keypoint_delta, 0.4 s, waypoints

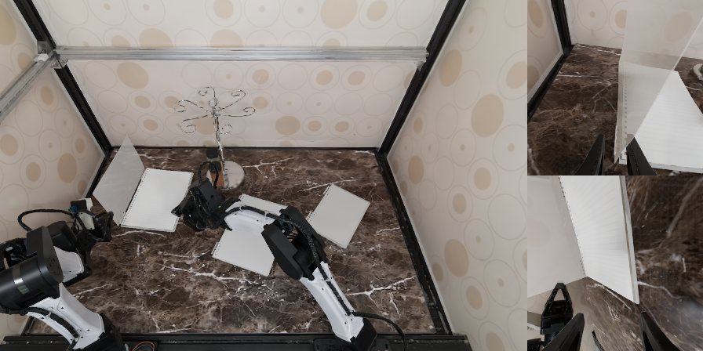R -257 822 505, -75 61 25, 57 79 -22, 54. L -490 808 497, 9 32 94, 99 -15 -4, 23. Camera 886, 1 77 64, 100 -1 0

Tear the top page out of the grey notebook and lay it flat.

R492519507500502501508507498 L502522502506490500516491503
